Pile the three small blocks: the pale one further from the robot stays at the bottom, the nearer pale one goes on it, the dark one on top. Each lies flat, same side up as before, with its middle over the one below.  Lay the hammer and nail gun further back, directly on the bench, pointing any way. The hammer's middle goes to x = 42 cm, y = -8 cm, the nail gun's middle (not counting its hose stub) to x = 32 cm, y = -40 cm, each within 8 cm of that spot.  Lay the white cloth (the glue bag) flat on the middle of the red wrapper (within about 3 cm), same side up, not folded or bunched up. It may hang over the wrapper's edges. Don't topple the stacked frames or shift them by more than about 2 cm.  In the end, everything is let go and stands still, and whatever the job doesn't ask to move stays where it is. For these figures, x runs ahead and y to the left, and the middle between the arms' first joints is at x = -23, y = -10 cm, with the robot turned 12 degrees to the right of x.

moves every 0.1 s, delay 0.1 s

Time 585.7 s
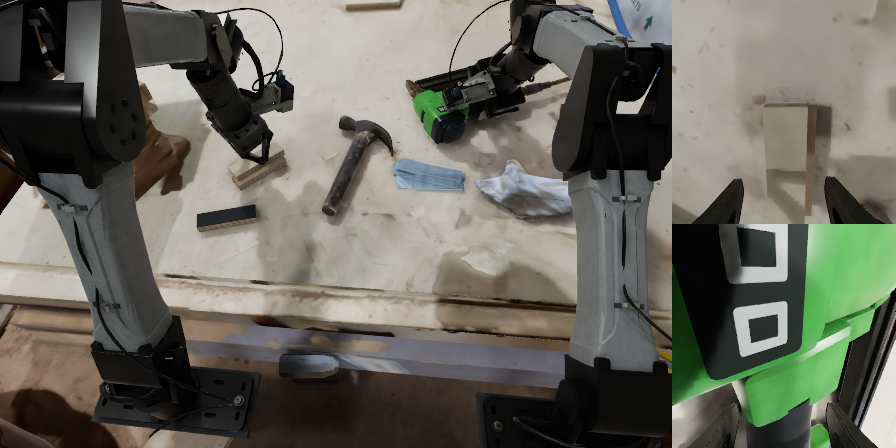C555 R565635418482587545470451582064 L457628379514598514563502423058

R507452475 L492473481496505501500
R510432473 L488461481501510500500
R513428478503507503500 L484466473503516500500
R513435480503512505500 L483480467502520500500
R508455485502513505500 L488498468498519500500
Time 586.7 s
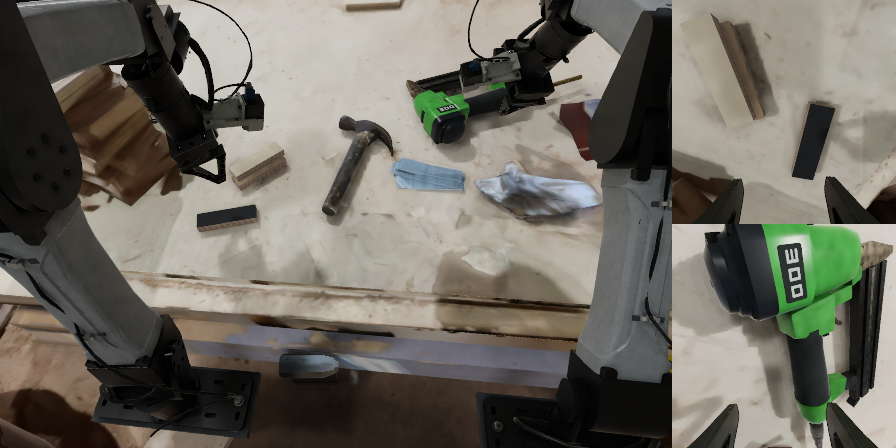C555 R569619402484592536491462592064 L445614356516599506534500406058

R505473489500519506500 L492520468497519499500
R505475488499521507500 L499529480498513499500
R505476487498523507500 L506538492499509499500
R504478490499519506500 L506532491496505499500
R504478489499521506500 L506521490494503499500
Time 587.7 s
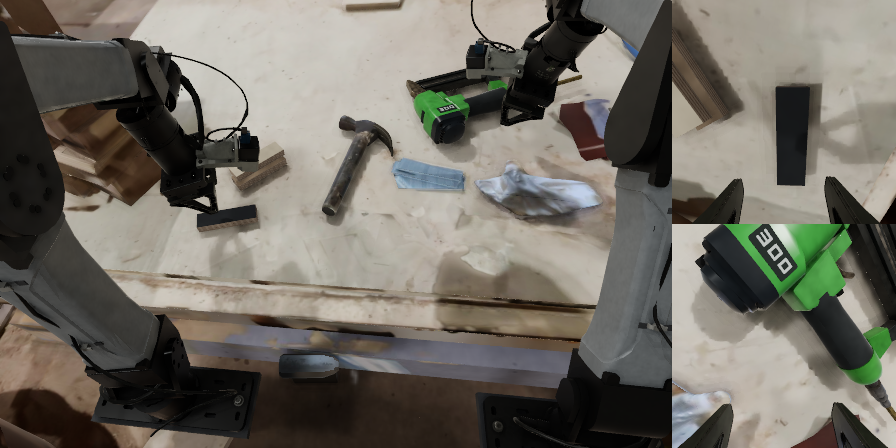C555 R572618395490595530537475589072 L443623350517598506520503402058

R505481485498529507500 L504514493494501499500
R505481485498529507500 L505514493494501499500
R505481485498530507500 L504512493495501500500
R505482486499530507500 L503507496
R505482486499530506500 L503504498
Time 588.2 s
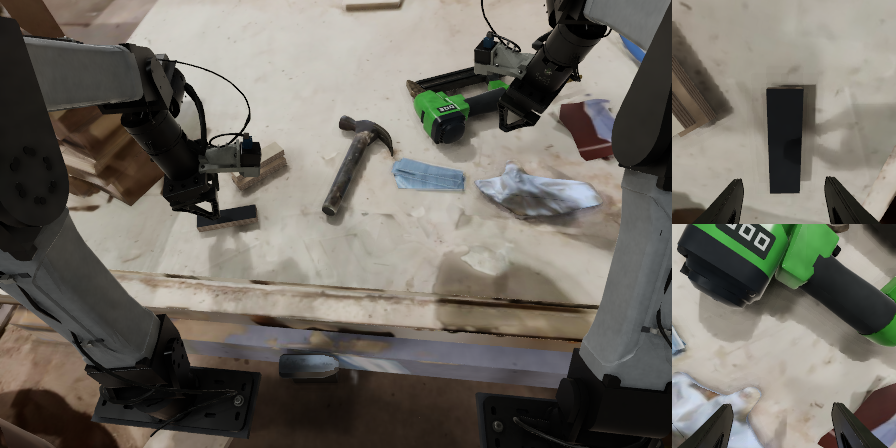C555 R574619389494597525565485574072 L443626348517598503519499402058

R505482486499530505500 L502504498
R505482486499531505500 L502504498
R505483486499531505500 L502504498
R504484486500531505500 L502504498
R504485486500530504500 L502504498
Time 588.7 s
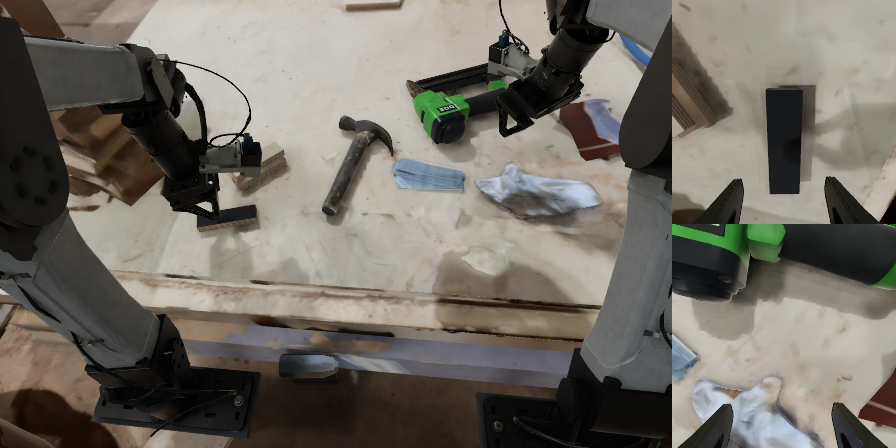C555 R576620384497598520587493549072 L443626348517598502519499402058

R504485487501530504500 L501504498
R505485488501530503500 L501503498
R505486488501531503500
R505487489502531503500
R504488488502531503500
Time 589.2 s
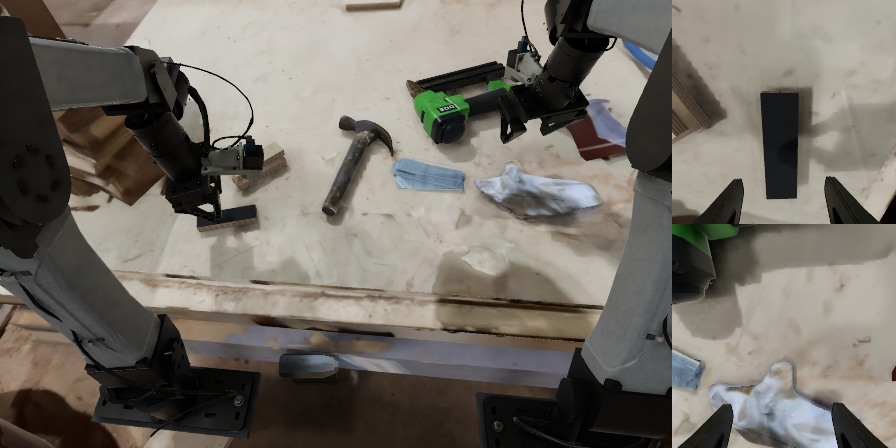C555 R577622378501599513599497515072 L444627348518598501518498402058

R504489490502531502500
R505494492503531501500
R505499493503530501500
R504496495504522501500
R503495499504515500500
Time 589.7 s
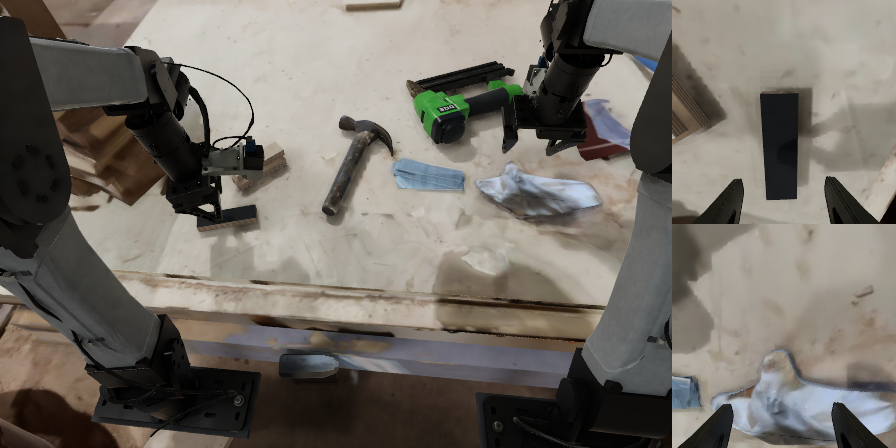C555 R579627373503600509599498485072 L444627348518598501518498402058

R503495503505509500500
R502496504505506500500
R502497502504504500500
R502498502503503500500
R502499502503503500500
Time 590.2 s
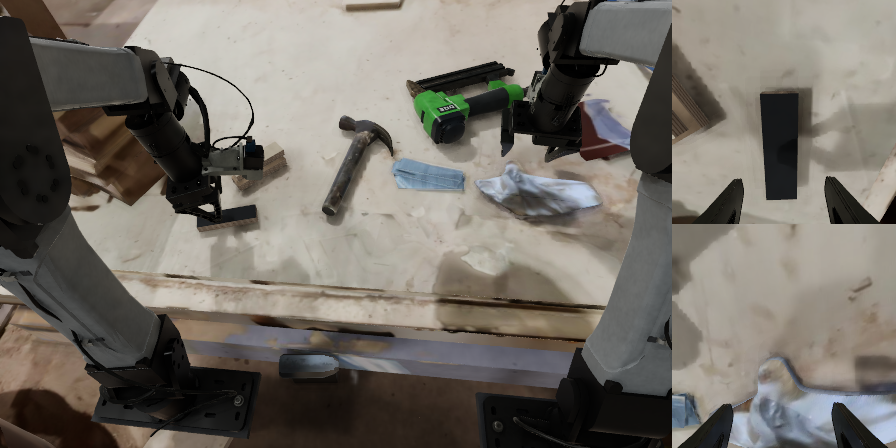C555 R579630374504599511597498477072 L444627348518598501518498402058

R502501502503503500500
R502504500502503500500
R502502500501503500500
R502500500501503500500
R502499500501503500500
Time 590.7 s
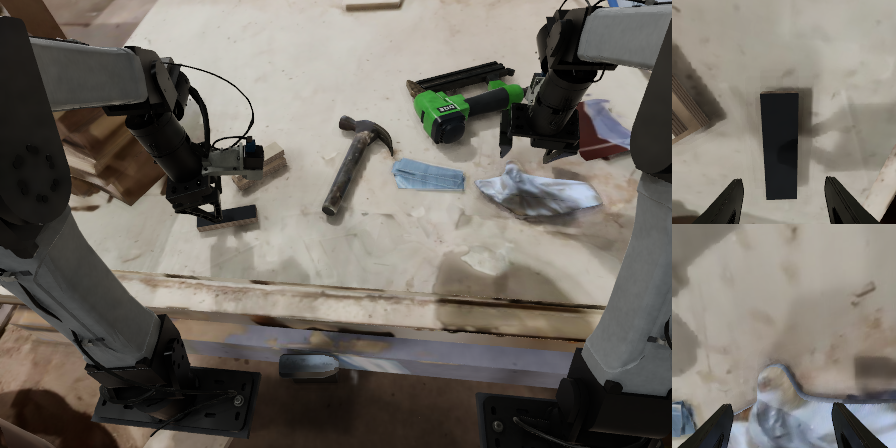C555 R579631374505599512597498477072 L444627348517598501518498402058

R502499500501503500500
R501499500501503500500
R501499500501503501500
hold
hold
hold
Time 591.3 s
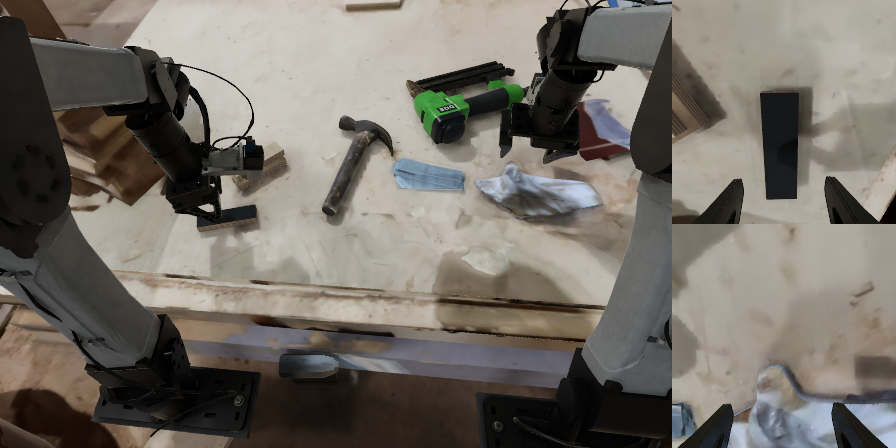C555 R580631375505599512597498476072 L444627348517599501518498402058

hold
hold
R501498500
R500498501
R499497501
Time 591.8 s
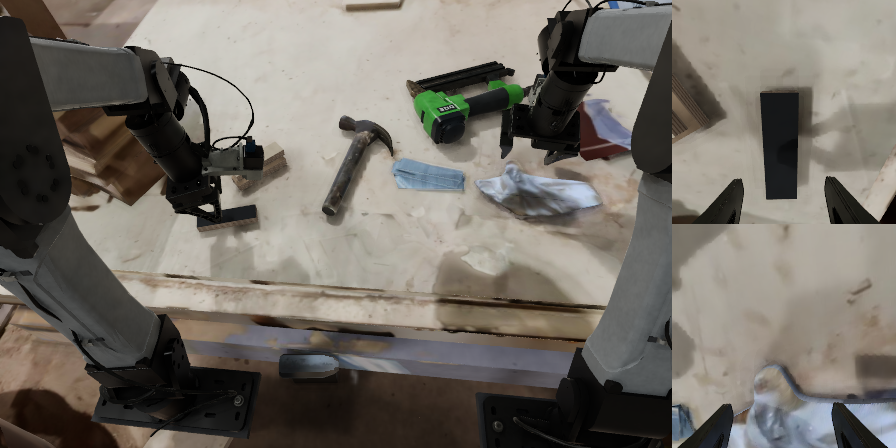C555 R580631374505599512597498474072 L444627348517599501518498402058

R499497501
R499497501
R499497501
R499497501
R499497501
R499497501
R499497501
R499497501
R499498501
R500498501
R500498500
R499498501
R499506500 L501509501
R499513499 L502516502
R499515497 L502517500
R499515495 L502515499
R499514497 L501512501
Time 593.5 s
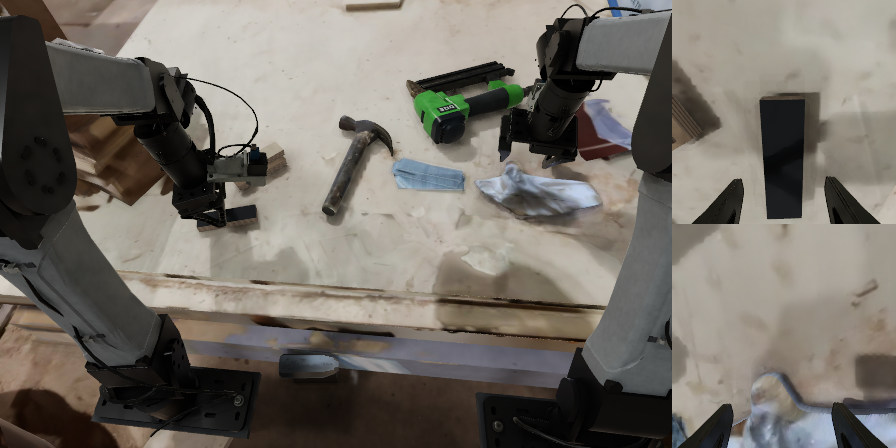C555 R580634374505599514597499474072 L444631348517599501518498402058

R499515496 L501511500
R499514496 L501509500
R499514496 L501507500
R499515495 L501507500
R499517495 L501507500500499499500
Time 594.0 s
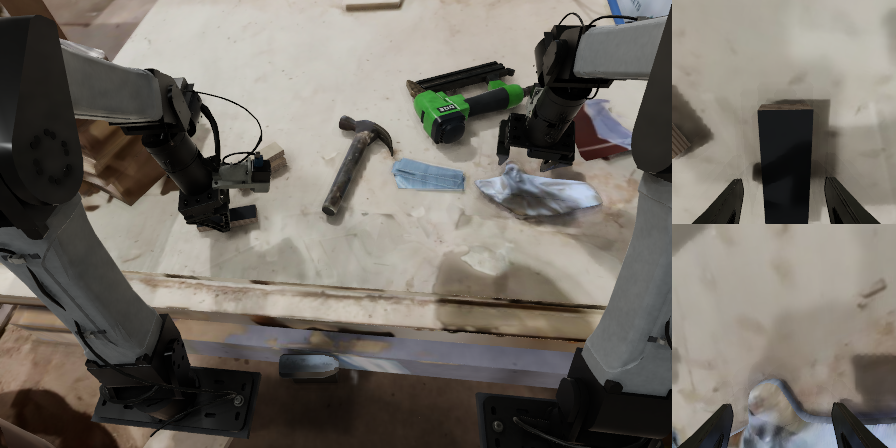C555 R580636375505599515597499474072 L445636349517599501518498402058

R499518494497500500500 L501507500
R499518493497500500460 L501505500500499499460
R499517492496500500460 L501503500500499499460
R497517488494500501460 L501502497499500499463
R497516488494500501460 L501502496498500499472
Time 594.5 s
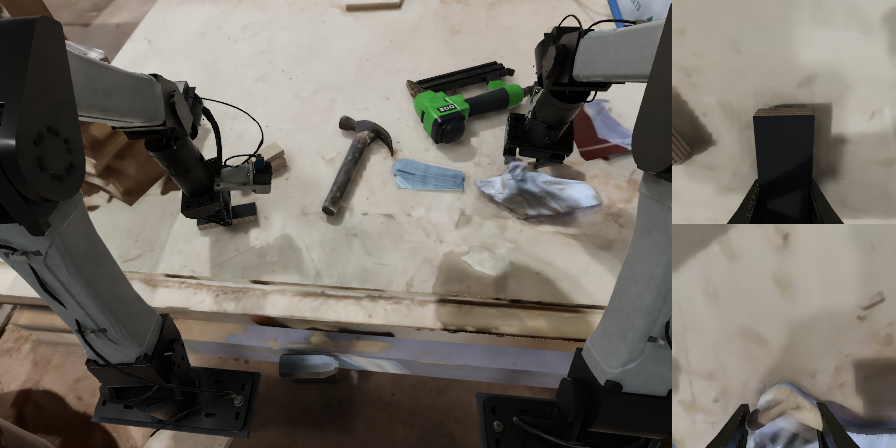C555 R581637376506598519597499474048 L445637350517598503519500402029

R498516488494500500460 L501502496498500499472
R498516488494500500460 L501502496498500499472
R498516488494500501490 L501502497
R497516488494500501490 L501502497
R497516488494500501490 L501502497
R498516488494500500490 L501502497
R498516488494500500490 L501502497
R498516488494500501490 L501502498
R497516489494500501490 L501502498
R497516489494500501490 L501502498
R498516488494500500490 L501502498
R498516489494500500490 L501502498
R498516488494500501490 L501502498
R497516489494500501490 L501502498
R497516489494500501490 L501502498
R498516488494500500490 L501502498
R498516489494500500490 L501502498
R498516488494500501490 L501502498
R497516488494500501490 L501502498
R497516488494500501490 L501502498
R498516489494500500490 L501502498
R498516489494500500490 L501502498
R498516488494500501490 L501502498
R497516489494500501490 L501502498
R497516489494500501490 L501502498
R498516489494500500490 L501502498
R498516488494500500490 L501502498
R501502492497502500490 L499487498
R504488495501505499490 L498471498
R508476499508507497490 L498453506502498500490
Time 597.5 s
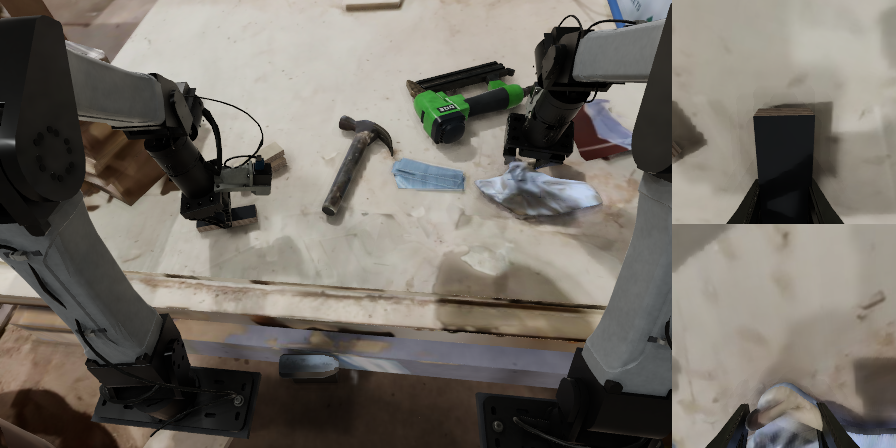C555 R581637376506598519596499474048 L445637347518598498519494402029

R512464504515510495490 L498437524509496500490
R516456510520512495490 L501434537512491501490
R518458510521513498460 L505440542511486501490
R518470505518514500461 L508454545509481501490
R518471504518515500461 L512464546506478501490
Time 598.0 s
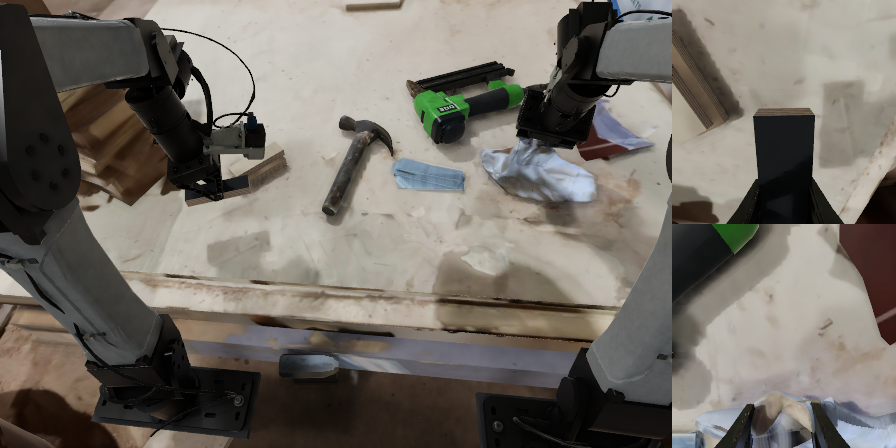C555 R585625380511591539593505463041 L446619353518598499527494404029

R519467507519516500461 L513477546504476501490
R521465509520517499490 L513482546503474501490
R527466513514519499490 L511487542503476502490
R532469514508520499490 L509490537504478502490
R532470518506519499490 L506492530504481502490
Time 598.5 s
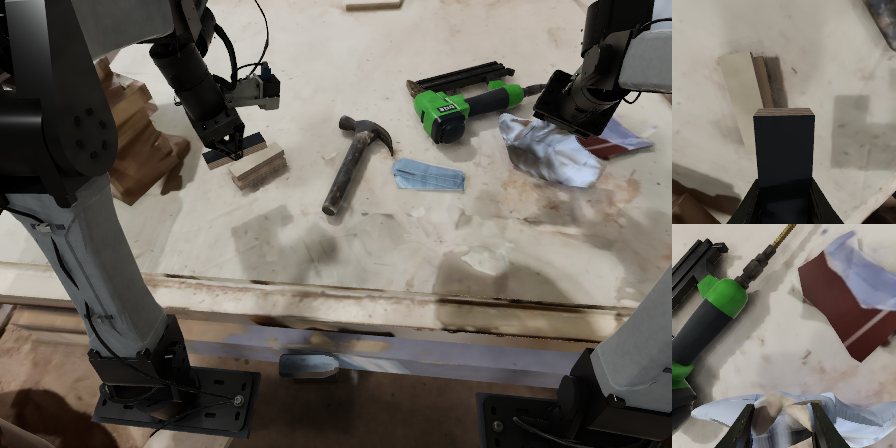C555 R593614383520581555583516446041 L453615370516599504553495415029

R537477526506516498490 L504498523504486502490
R539492527502514498490 L503504520505491501490
R541502526499512498490 L503510518505494501490
R541504527499506498490 L502505512504496501490
R540502529501501498490 L500501505502498502490
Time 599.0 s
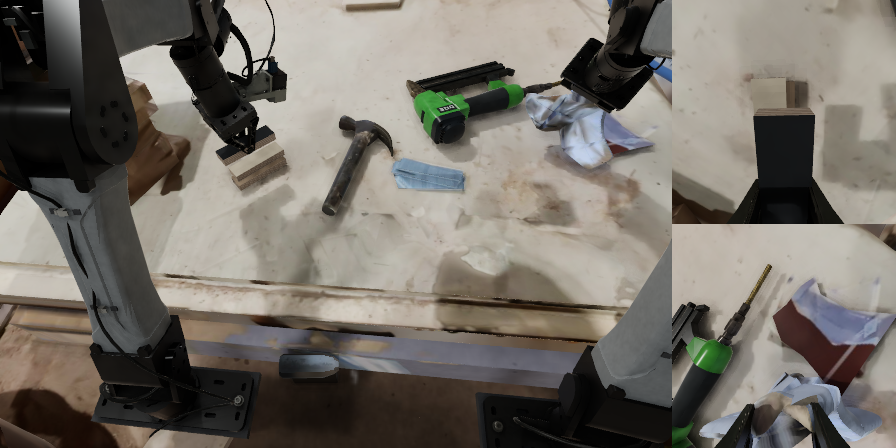C555 R606610392529579554573518434041 L455619375515599507562496422029

R539502530501496498490 L499497504502498502490
R532509532497493494490 L498495505503499502490
R527515533493491491490 L498495505503499502490
R519515529493491490490 L498495505503500502490
R519520528493493489490 L498495505503500501490
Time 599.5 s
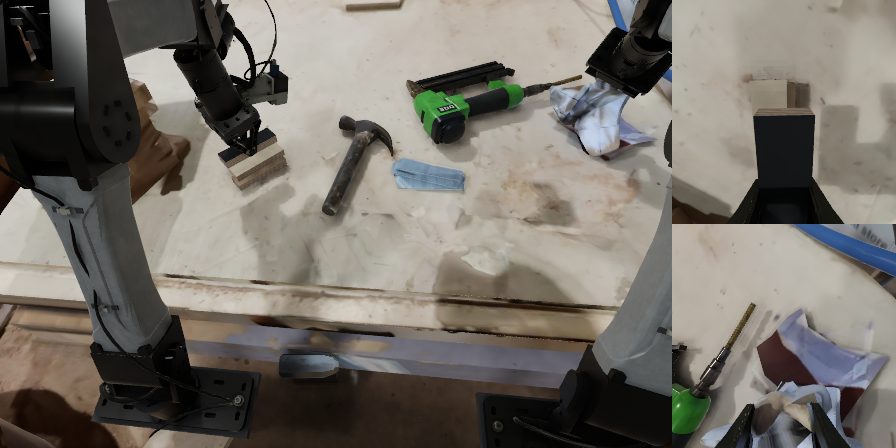C555 R620613403531579553575514436041 L456620375515599507563496423029

R521521525493496489490 L499495505503500501490
R522527522493498490490 L499495505503500501490
R519531515492500492490 L499495504503500501490
R515533508492500494490 L499495504503500501490
R511535503493500496490 L499495505503500501490
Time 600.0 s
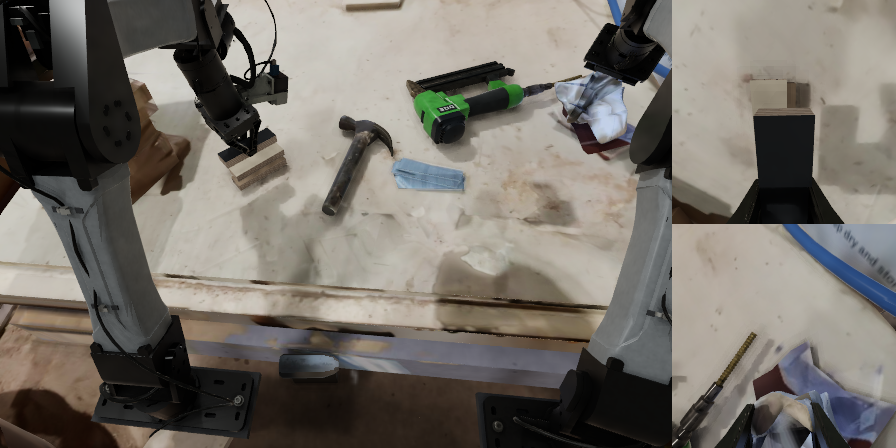C555 R627616415536577553579504439041 L455620375515599507563496423030

R509535500493500497490 L499495505503500501490
R509535499494501497490 L499495505503500501490
R509533500495501497490 L499495505503500501490
R509526500496501497490 L499495505503500501490
R508522500496501497490 L499495504503500501490
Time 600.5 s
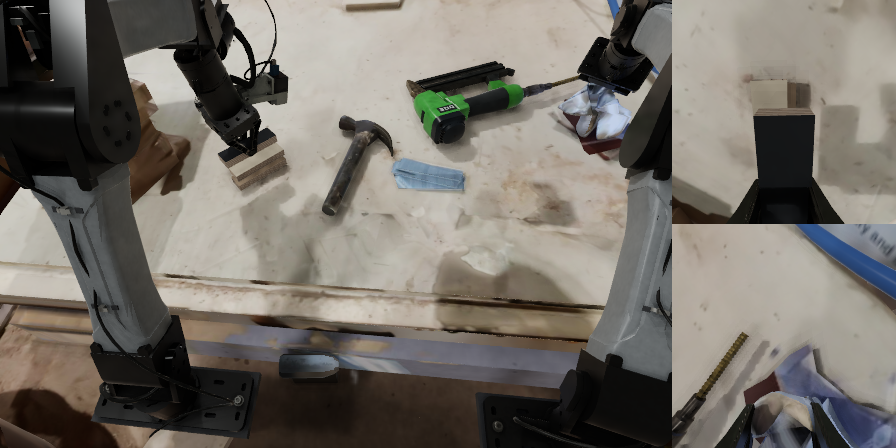C555 R628623416536578551580502440041 L455620375515599507563496423030

R509522500497501497490 L499495503
R509520501497501497490 L499495502
R508517499497501497490 L499495502
R507514499497501497490 L499495502
R507511499497501497490 L499495502
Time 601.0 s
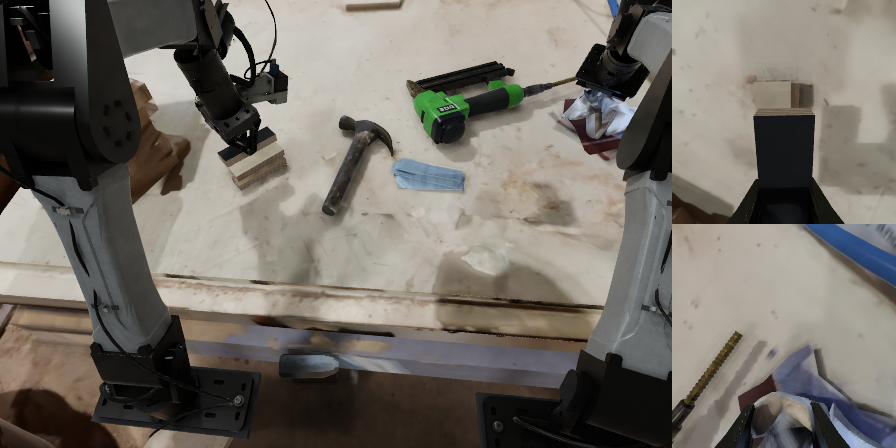C555 R628626416537578550580502439041 L455620376514599508563497423030

R506511499498501497490 L499495502
R506510500498501497490 L499495502
R506511499497501498490 L500495502
R505512499497501498490 L500495501
R505511499497501498490 L500495501
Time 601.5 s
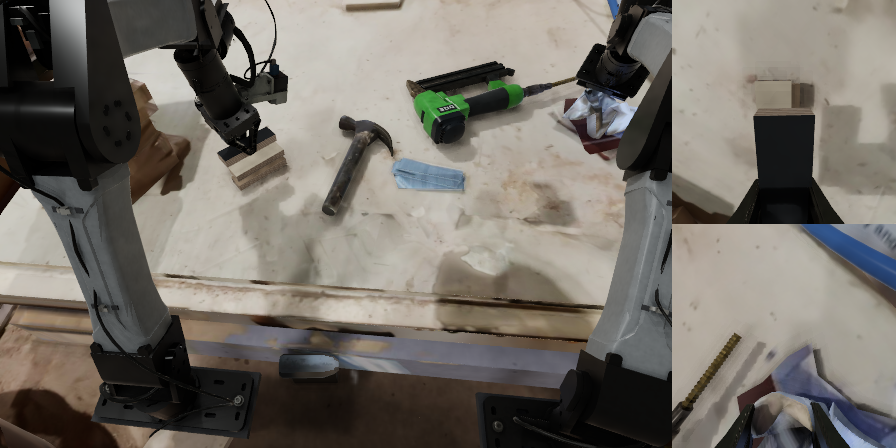C555 R629626416537578550579501439041 L455620376514599508563497423030

R505510499498501498490 L500496501
R505509499498500498490 L500495501
R505509499498500498490 L500495501
R505509499498500498490 L500496501
R504509499498501498490 L500495501
R504509499498501498490 L500496501
R504509499498500498490 L500495501
R504509499498500498490 L500495501
R504509499498500498490 L500496501
R504509499498501498490 L500495501
R504509499498500498490 L500495501
R504509499498500498490 L500496501
R504510499497500498490 L500495501
R504510499498501498490 L500495501
R504509499498501498490 L500496501
R504510499498501498490 L500496501
R504509499497500498490 L500496501
R498500488495500500490 L501500502
R493491478493500502490 L502505503
R493488478494501501490 L502506502
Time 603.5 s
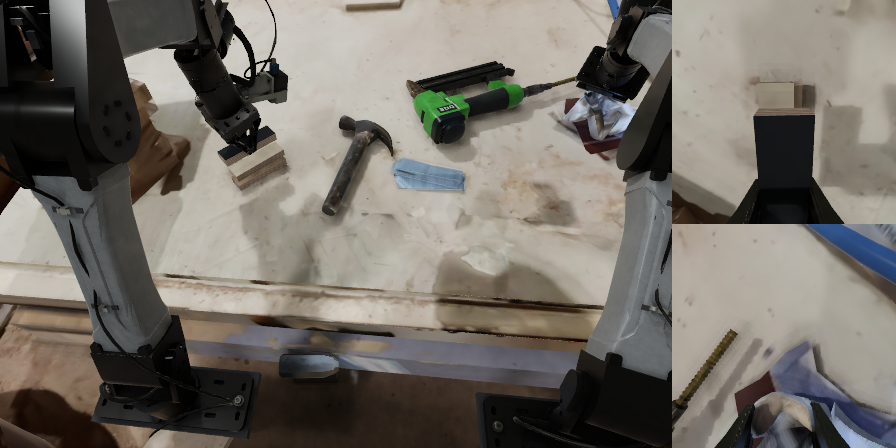C555 R628629414536580547580500439041 L455620377514599509563499423030

R493469477496500501490 L502510499
R493460473497500502490 L502513498
R493459473497500503490 L502515498
R496459472498500504490 L502516497
R496461469497500504490 L501518497497499500490
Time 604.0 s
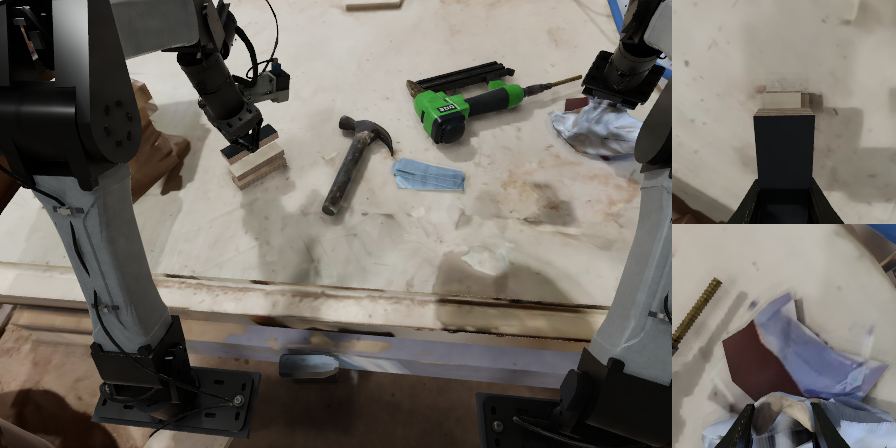C555 R625623402532587537580497440041 L456622379514598512563501422030

R496465471497500504490 L501517497497499500490
R497463471497499503490 L501516497497499500490
R496461470496497504490 L502515497497499500490
R496463472496496503490 L502515496496499500490
R497461473497492502490 L501515496496499500490
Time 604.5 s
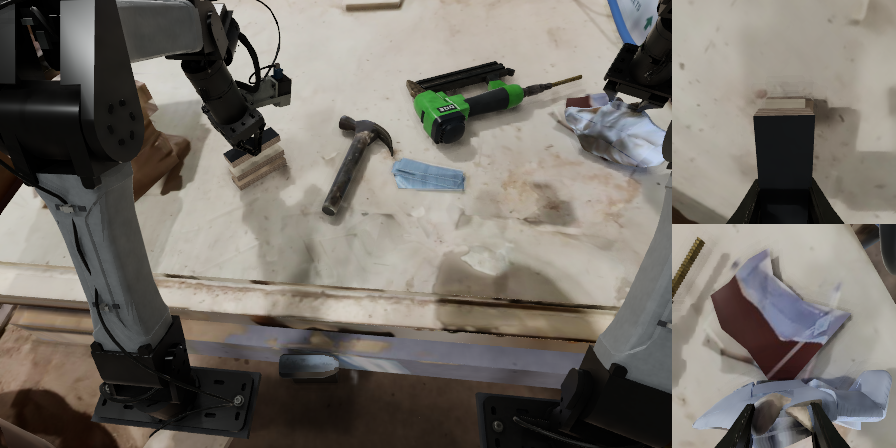C555 R623615388524593527579497439041 L456624379514598513563501423030

R497457473498489502490 L501514496497499500490
R497456476499488502490 L501513496497499500490
R497459474500486501490 L501512495497499501490
R496463471501483500490 L501510496497499501490
R494470470500483500490 L501510496497500500490
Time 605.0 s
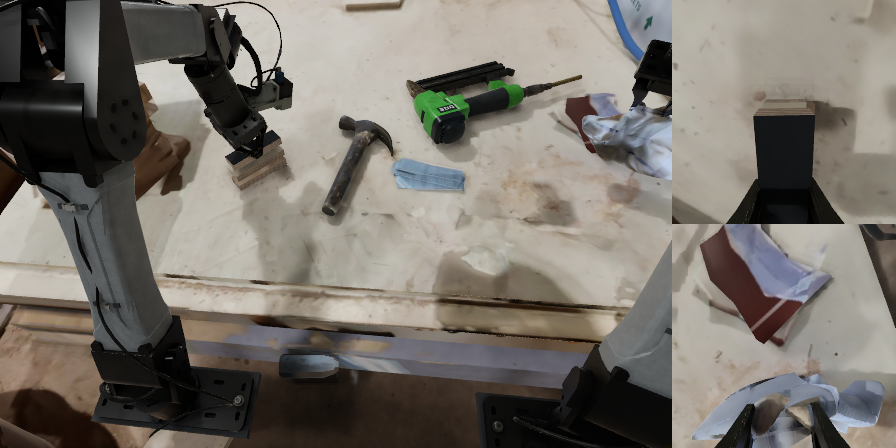C555 R622607375515597520585497448041 L457626380514598513564501423030

R493479464497482501490 L500509496497500500490
R492487461496480501490 L500509496497500500490
R492492463496481501490 L500509496497500500490
R493491463497480501490 L500509496497500500490
R493490465498480500490 L500509496497500500490
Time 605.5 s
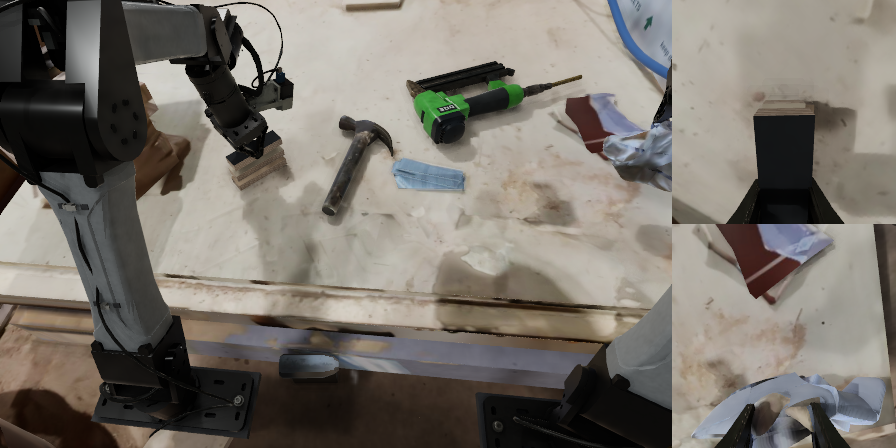C555 R620602359508598517594498466040 L457626379514598512564501423030

R493491467498481500490 L500508496497500500490
R493491475499484500490 L500505497
R493493480500486501490 L500502498
R494494482500488501490
R494494484500490501490
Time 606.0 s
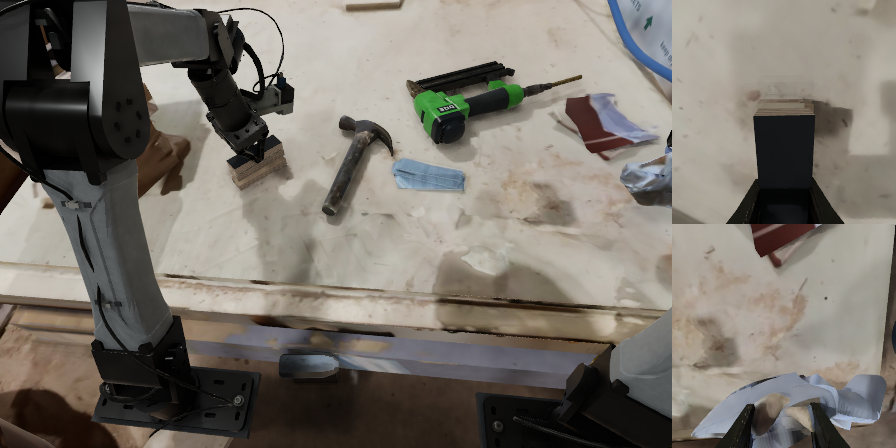C555 R619602349504599515598499481040 L457628379513599511564500423030

R495493486500491500490
R495493488500492500490
R495493489500493500490
R495494489500493500490
R495494489501493500490
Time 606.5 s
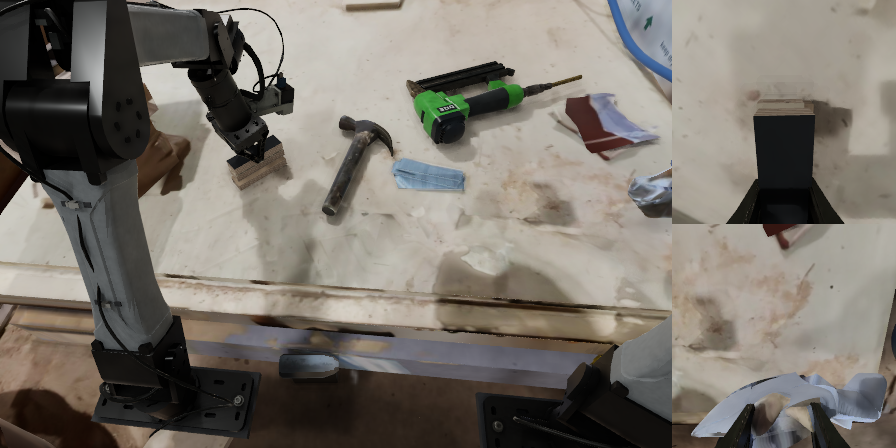C555 R618602345502599513599499489040 L457628379513599510564500423030

R495494491501495501490
R496493494501496500490
R496493496501497500490
R496494497
R496494497
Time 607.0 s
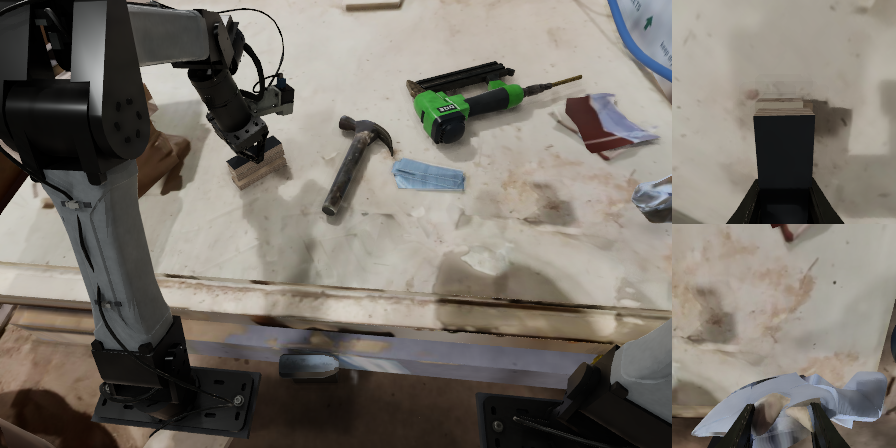C555 R618602343502599513600499492040 L457628379513599510564499423030

R496494497
R496494497
R496494497
R497495498
R498497499
hold
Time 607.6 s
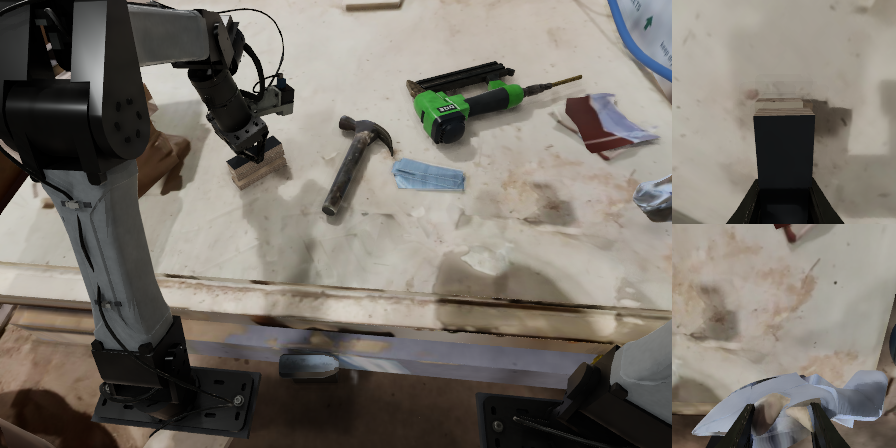C555 R617600342502599514600499494040 L457628379513599510564499423030

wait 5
L500502500
L500504500
L500504501500500500529
L500502502501500500529
L501500503501499500523
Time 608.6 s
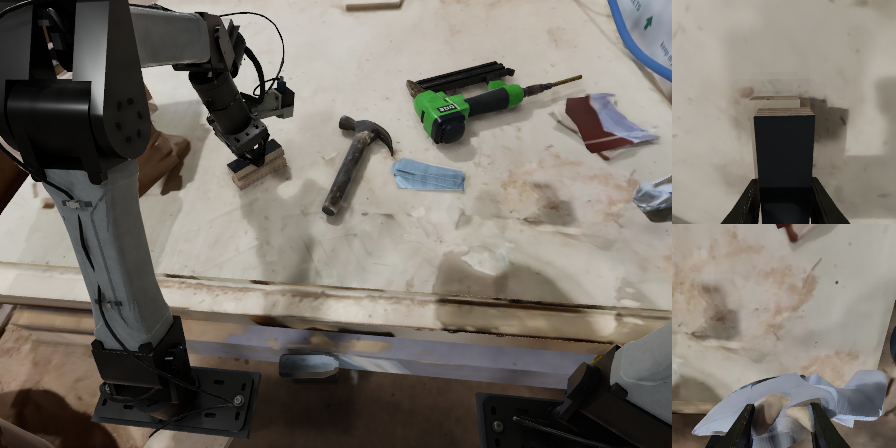C555 R617600342501599514600500494040 L457629378513599509564498423046

L500499503
L500499504
L500499504
R499499499503500505490 L498484502
R498497497506500509490 L496469500
R498497497507500510490 L497464503504500500500
R496496498509500513490 L506453511512497498500
